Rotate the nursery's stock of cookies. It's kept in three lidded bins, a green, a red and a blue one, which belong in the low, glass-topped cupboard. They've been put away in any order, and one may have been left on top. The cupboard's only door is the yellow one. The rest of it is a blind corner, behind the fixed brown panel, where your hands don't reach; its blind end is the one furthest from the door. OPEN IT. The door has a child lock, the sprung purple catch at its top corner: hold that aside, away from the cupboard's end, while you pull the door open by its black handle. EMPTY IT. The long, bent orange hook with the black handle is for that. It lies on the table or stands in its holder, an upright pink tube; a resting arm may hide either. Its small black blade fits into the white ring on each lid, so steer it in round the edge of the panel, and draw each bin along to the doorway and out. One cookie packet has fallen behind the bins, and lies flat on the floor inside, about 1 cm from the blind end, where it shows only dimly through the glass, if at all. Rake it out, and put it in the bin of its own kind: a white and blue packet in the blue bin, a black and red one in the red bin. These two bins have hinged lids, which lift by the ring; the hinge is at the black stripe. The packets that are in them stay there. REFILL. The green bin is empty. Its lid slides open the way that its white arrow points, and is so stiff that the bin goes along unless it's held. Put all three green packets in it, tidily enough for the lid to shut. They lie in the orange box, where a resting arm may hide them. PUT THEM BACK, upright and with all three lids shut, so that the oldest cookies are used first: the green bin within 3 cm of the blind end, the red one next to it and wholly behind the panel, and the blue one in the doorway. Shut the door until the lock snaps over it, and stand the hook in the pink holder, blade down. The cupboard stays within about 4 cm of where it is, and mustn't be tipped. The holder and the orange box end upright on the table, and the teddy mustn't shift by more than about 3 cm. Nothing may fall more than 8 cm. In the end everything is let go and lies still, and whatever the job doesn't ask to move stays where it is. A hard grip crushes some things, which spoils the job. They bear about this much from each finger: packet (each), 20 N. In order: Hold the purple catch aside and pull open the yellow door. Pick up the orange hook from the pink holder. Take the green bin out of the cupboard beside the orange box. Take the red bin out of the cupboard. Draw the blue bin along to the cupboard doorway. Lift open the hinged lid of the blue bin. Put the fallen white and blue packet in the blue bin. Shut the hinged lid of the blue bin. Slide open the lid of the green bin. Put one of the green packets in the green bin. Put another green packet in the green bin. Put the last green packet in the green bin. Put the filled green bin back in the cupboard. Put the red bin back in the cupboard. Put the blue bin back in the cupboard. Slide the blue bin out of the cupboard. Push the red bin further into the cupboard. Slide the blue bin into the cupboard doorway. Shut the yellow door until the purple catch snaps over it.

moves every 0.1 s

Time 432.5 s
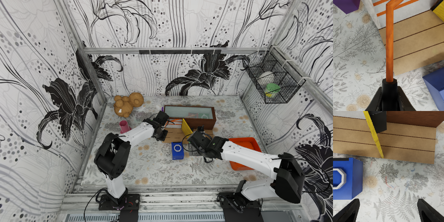C550 R543699347498587549600500504085 L489709373512593535592503461017

hold
hold
hold
hold
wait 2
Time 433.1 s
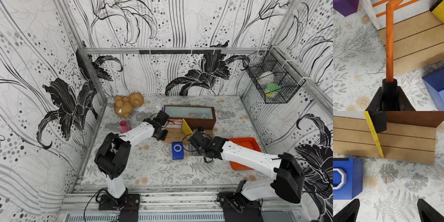C550 R543699347498587549600500504085 L489709373512593535592503460017

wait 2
L498500499
L497499498
L495499497
L493498495500499500490
L493498495
L492498495
L491497494
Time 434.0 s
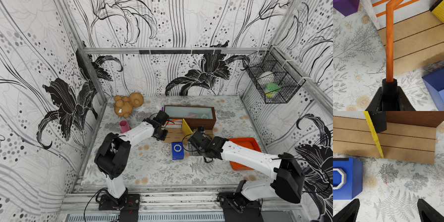C550 R543699347498587549600500504085 L489709373512593535592503460017

L491497494
L492497495
L493496495501498500490
L493495496
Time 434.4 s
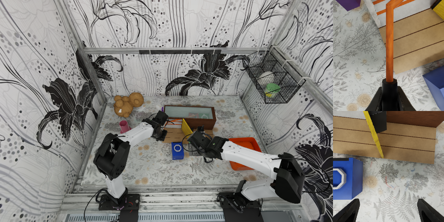C550 R543699347498587549600500504085 L488708372512593534592503460017

L495492497502498499490
L497491499503499499490
L497494500
L497497500
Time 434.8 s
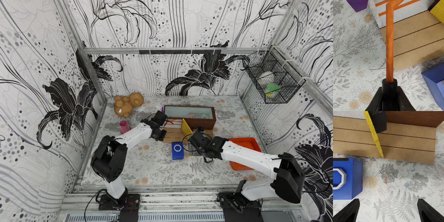C550 R543699347498587549600500504085 L487706371513592536592502460017

L498499501
L498499501
L498499501
L498499501
L498499501
L498499502
L499499502
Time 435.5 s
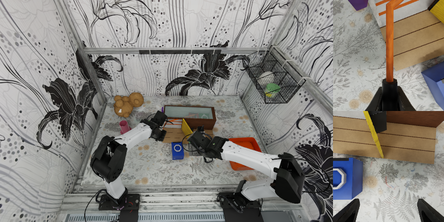C550 R543699347498587549600500504085 L487706371513592536592502460017

L499499502
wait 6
L499500500
L497500500500499500490
L493500499500498500490
L489499498500497500490
L486499496500496500490
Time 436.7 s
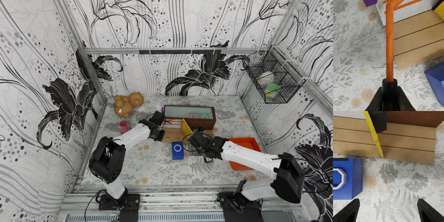C550 R543699347498587549600500504085 L485706371513592537593502462017

L486499496500496500490
L489499497
L491499498
L492500498500498500490
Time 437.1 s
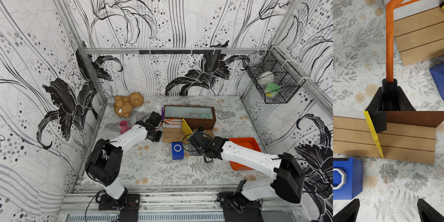C550 R543699347498587549600500504085 L481706370512592537594502465017

L492500498
L492500498500498500490
L492500498
L495500498
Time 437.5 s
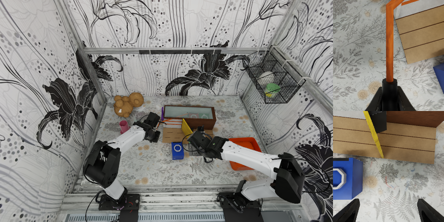C550 R543699347498587549600500504085 L478706369511592537595502467017

L498500499
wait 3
L498501499500498500490
L495503499499497500490
L494505494499494500490
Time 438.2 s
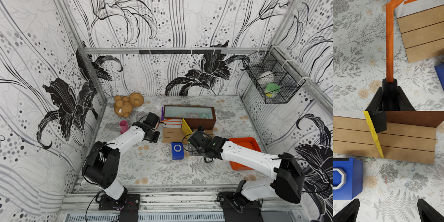C550 R543699347498587549600500504085 L477706368510592537595502469017

L495507489499491500490
L496508485499489499490
L497508484499488499490
L499507482499489499490
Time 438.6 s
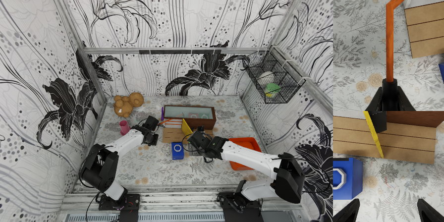C550 R543699347498587549600500504085 L475708364508593537597501478017

L498507481499489500490
L497506480500489500490
L496506480500489501490
R495500501 L493505477500489501490
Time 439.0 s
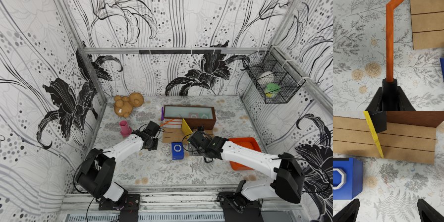C550 R543699347498587549600500504085 L475710357505593537599500486017

R490501503 L491505475499489501490
R477501505 L487505469499490501490
R467501508 L484505465498490502490
R457500509 L484506464498492502490
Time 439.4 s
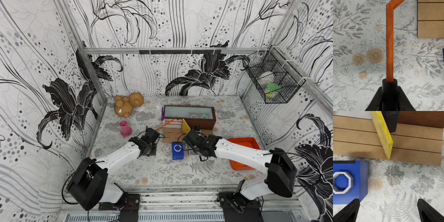C550 R538700349499588548600499504085 L473710350504592539600498493017

R455501509502499501500 L485505466498492502490
R467500507 L488506476498494503490
R467500506 L489506477498494503490
R464499507502499501500 L488506476498494503490
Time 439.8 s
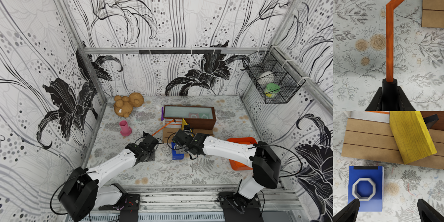C550 R525701352497587549600500506085 L471711341504592540600496499017

R466500507 L488506476498495503490
R473509504 L487505476498495503490
R481516502 L487506476498494503490
R487513501 L485508474498494502490
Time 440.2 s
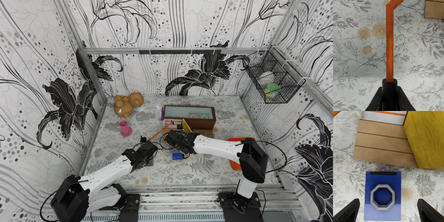C550 R517705353497587549600499507085 L469711335505591541600494501017

R490507501 L483508474499494502490
R493499501 L482508475500493502490
R494497501 L481508476500494502490
R495498500 L475511481501491501490
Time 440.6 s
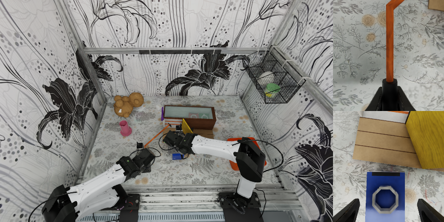C550 R516706354497587549600500506085 L467712328507590544599490505017

R495498500 L470512486502490500490
R496499499 L470512489502490500490
R498500500 L475509493501492501490
L479506497500492503490
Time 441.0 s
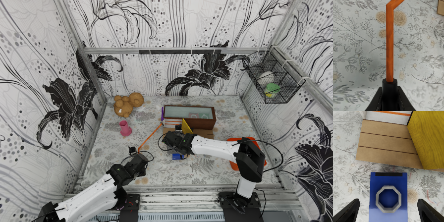C550 R515705353497587550600500507085 L461713326509587549598483512017

L481506499499492504490
L482505500499492504490
L483504500499492504490
L483504500499492504490
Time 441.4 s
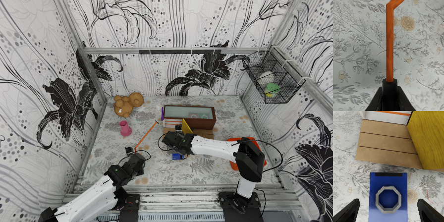C550 R515705354497587550600500507085 L458713327507586550597482518017

L484504500498493503490
L485504499498493503490
L488504498498496504490
L493505496497499504490
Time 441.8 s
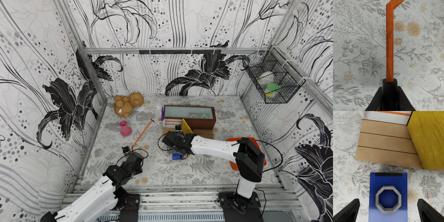C550 R515705354497587550600500507085 L455713328504585552595481525017

L493505495497499504490
L493505495497499504490
L493505495497499504490
L493505495497499504490
L494505496497499504490
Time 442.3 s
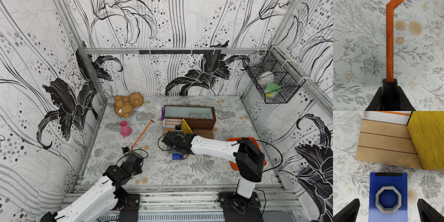C550 R515705354497587550600500507085 L454714327503586551595482525017

L495504497498500503490
L497503499
L498501500
hold
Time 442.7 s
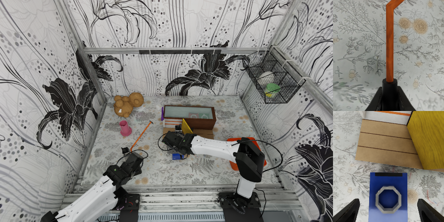C550 R515705354497587550600500507085 L453715326501587549595484526017

hold
hold
hold
R498503501500500501500
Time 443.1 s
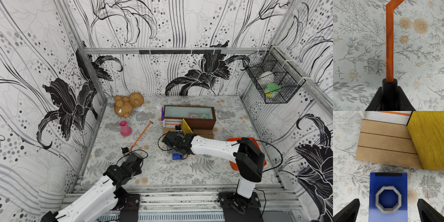C550 R515705354497587550600500507085 L453715327500587549595485526017

R496506502500500502500
R496516502501501502500
R497527501
R501533498499502500500
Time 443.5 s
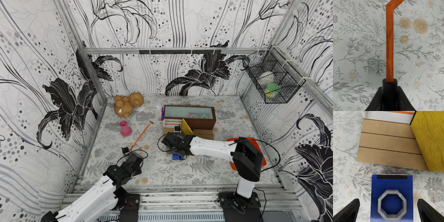C550 R513710354496586551600501506085 L453715327500587549595485526017

R502531498499502499500
R502521498
R502513498499501500500
R503508498
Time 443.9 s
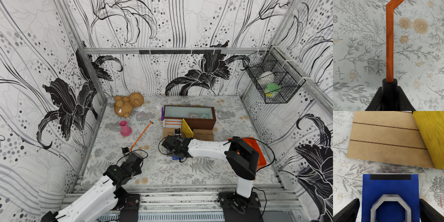C550 R514715354497587550600501505085 L453715327500587549595485526017

R503506498
R503506498499500499473
R503506497499500498473
R503506497499500498486
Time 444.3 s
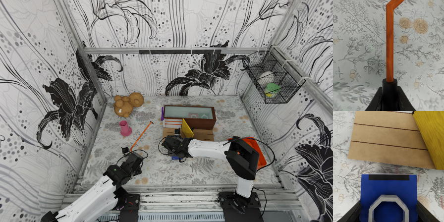C550 R514715354496586550600501505068 L453715327500587549595485526017

R504506497499500498491
R504506497499500498491
R504506497499500498491
R506499496498500497490
R508493495498499496490
R503489509498500496490
R498486524498501497490
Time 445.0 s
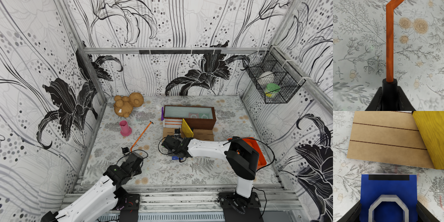C550 R514715355498587549600499505068 L453715327500587549595485526017

R494485527498501498490
R491487536499502499490
R489487539500502500490
R487488548502503500490
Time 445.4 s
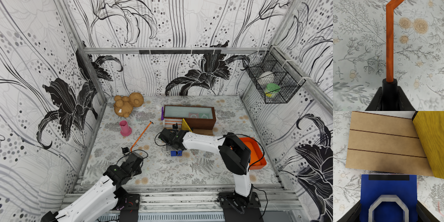C550 R512714360503590543600495502068 L453715327500587549595485526017

R488489545505502502490
R487490553507503504490
R486492559508505505490
R484493565509506505490
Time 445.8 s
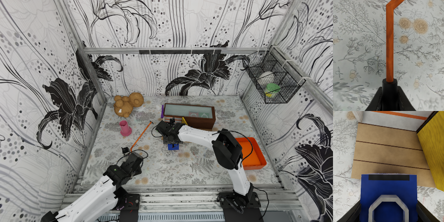C550 R507714373503589545600497499068 L453715327500587549595485526017

R489497551508505504490
R494498528505502503490
R497497512503499501490
R497496507
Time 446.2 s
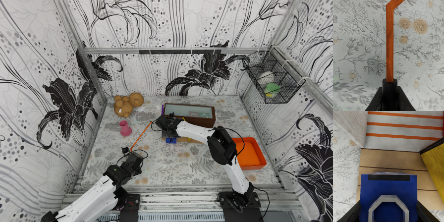C550 R506714381503588548600500495068 L453715327500587549595485526017

R497498507
R496500507
R497503507
R497505506
R498505506
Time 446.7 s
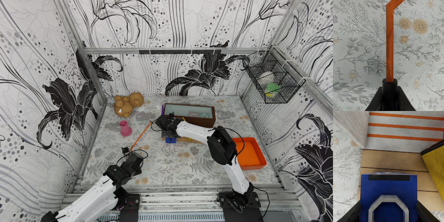C550 R505714382502587549600500495068 L453715327501587549595485526017

R499505505
R499505505501499500515
R499505504500499499515
R500504504500499499511
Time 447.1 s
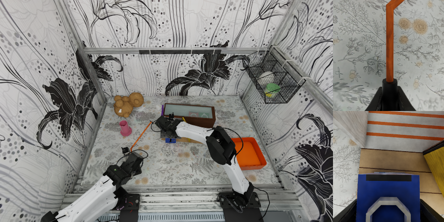C550 R505717382503587548600499495081 L453714327501587550595485526017

R499498504
R499492505
R499492505
R502486501500500500500
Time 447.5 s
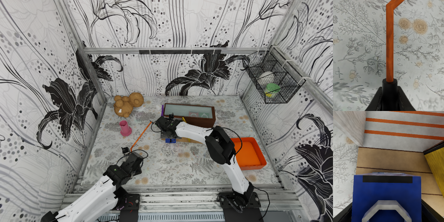C550 R506718382503588548600498496082 L453714327501587550595485526017

R505480497499500498500
R504466497499501499500
R503455497500501500500
R502450497501501501500
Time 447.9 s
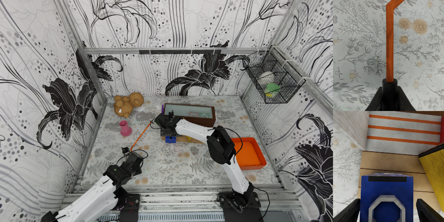C550 R505711383504588548600497496082 L453714327501587550595485526017

R508456483502502503500 L503500499500501500490
R514461468503502504500 L505500498500502500490
R516468465503502504500 L505500498500503501490
R514474462503502504500 L508499497500505501490
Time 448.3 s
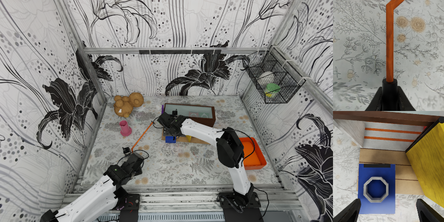C550 R511703376504587548600499495082 L454714326502587549596485523017

R512482461502501503500 L511499496499507501490
R516488457 L513498495499508501490
R511488469502502503500 L509499497499506501490
R514486472503502503500 L511499496499507502490
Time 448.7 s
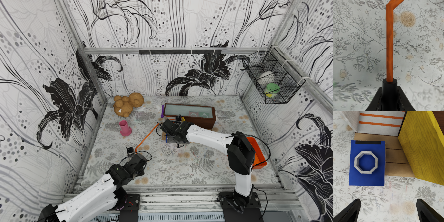C550 R515701365504588548600498496082 L458714325505587548598486516017

R519487472503501503500 L514498496498508503490
R525489468502500502500 L517497496498510503490
R530489471502500503500 L517496498498508503490
R533490477502500503500 L516495499498507503490
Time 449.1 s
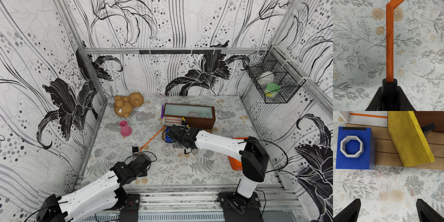C550 R524700356503588548600498496082 L463713324507589545599489506017

R535493480502500502500 L516495499498507504490
R524494487 L511497499499505503490
R521495491 L505499499499503501490
R520496494
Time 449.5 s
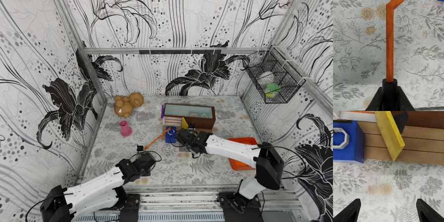C550 R532699352503587549600499497082 L467712325507590543600492501017

R523498492
R520496492 L500500498
R515496493 L500500498
R512497494500500502500 L500500498
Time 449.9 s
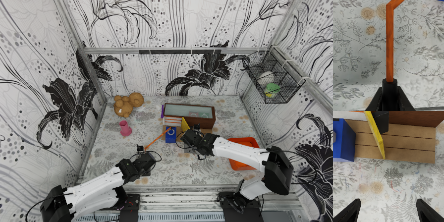C550 R539699350503587550600499496082 L467712324507590543600492501017

R510498494
R510498494
R510498493
R510498493 L498501499
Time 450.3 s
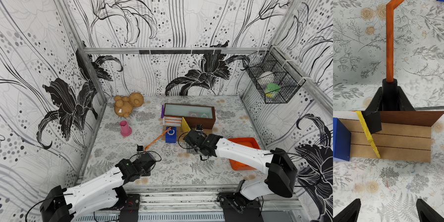C550 R542699350504587550600498495082 L467712324507590543600492501017

R507498494 L498501499
R504498495 L498501499
R501498496 L499501499
R501499496
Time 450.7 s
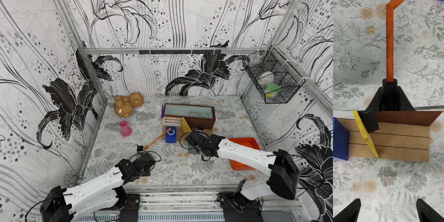C550 R543699349503587550600499496082 L467712324507590542600492501017

R501499496
R501499497
hold
hold
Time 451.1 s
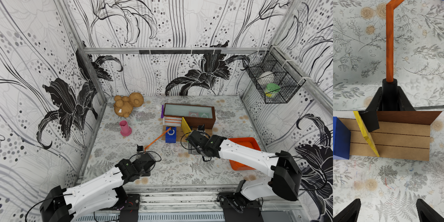C550 R543699348501587549600500496082 L467712324507590542600492501017

hold
hold
R497500503499496499500
R494498507498491498500
R489494518497483498484
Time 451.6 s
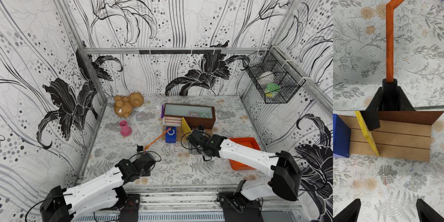C550 R543699349501588548600499500078 L467712324507590542600492501017

R484489529496478498484
R479484538496474499477
R477483541495472499485
R478484541496473500480
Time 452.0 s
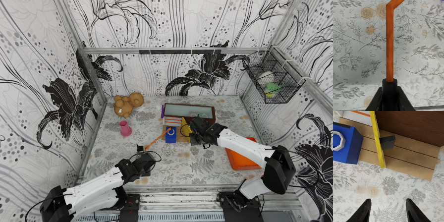C550 R540694361492590543598499519049 L467712324507590542600492501017

R479486539497476500487
R484492526497481500493
R486503521498488500500
R488513519499493500500
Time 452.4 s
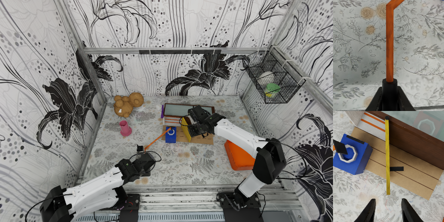C550 R536692370485590540594500534039 L467712324507590542600492501017

R489521518500497500500
R490523519
R491519514501499501500
R495518509499499500500
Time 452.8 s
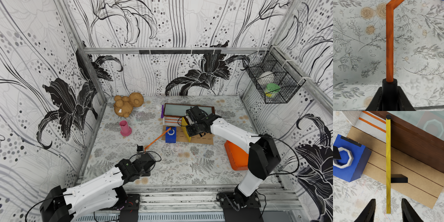C550 R535697374485590540594500535039 L467712324507590542600492501017

R496514506
R497511504
R497509503499500500460
R496508503499500500460
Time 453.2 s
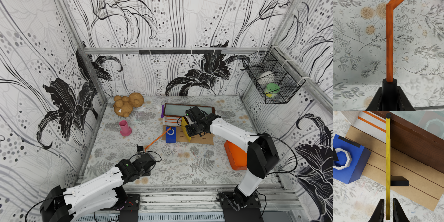C550 R534698374485591540594500535011 L467712324507590542600492501017

R497508502499500500484
R497508503499500500494
R498508503499500500494
R498508503499500500494
R498508502
R499508501
R500508498
R501508496
R502508492
R504508489
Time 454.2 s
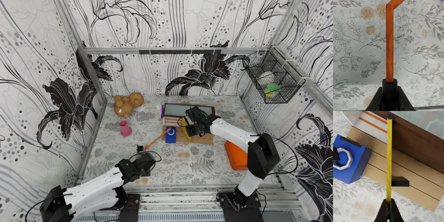C550 R534698374484590540593501536006 L467712324507590542600492501017

R505508486
R507509483497501498494
R508509481496501498494
R510509479495501497494
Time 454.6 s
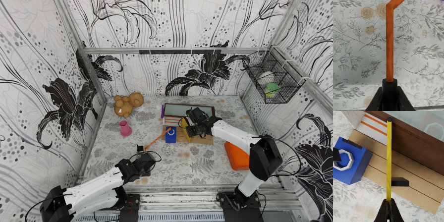C550 R534698374482588544593501536006 L467712324507590542600492501017

R510508479495501497494
R511508478494501497494
R510508478493501496494
R510509478493501496494
